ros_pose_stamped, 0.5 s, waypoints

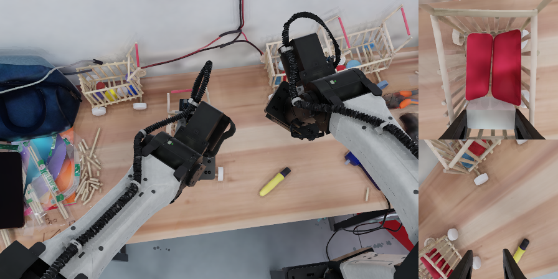R 321 -159 130, 28 6 -96, -59 -78 -23, 34. L 267 37 86, 30 -5 -95, -12 -99 1, 51. Camera 53 24 816, 33 -4 -94, -13 -99 0
right_pose: {position: {x: 0.3208, y: -0.1585, z: 0.1299}, orientation: {x: -0.935, y: 0.324, z: -0.125, w: 0.078}}
right_gripper: {position: 0.0343}
left_pose: {position: {x: 0.2669, y: 0.0370, z: 0.0864}, orientation: {x: 0.986, y: -0.060, z: 0.153, w: 0.014}}
left_gripper: {position: 0.0511}

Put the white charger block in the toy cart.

right_pose: {position: {x: 0.3199, y: -0.1585, z: 0.1299}, orientation: {x: -0.934, y: 0.324, z: -0.127, w: 0.078}}
right_gripper: {position: 0.0344}
left_pose: {position: {x: 0.2671, y: 0.0377, z: 0.0869}, orientation: {x: 0.986, y: -0.062, z: 0.151, w: 0.013}}
left_gripper: {position: 0.0661}
